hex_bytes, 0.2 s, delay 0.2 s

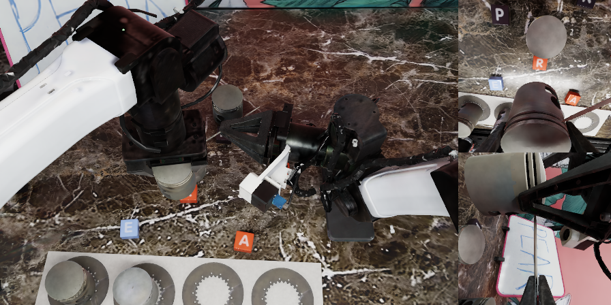R -11 560 341, -97 1 24, 1 -100 7, 2. L -91 554 278, 0 100 -1, 99 0 11, 57. Camera 713, -2 88 48, 100 2 0

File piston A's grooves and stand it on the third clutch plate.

7F57FF7FC7F47F5850FFF7FC7FD800800800800D0F
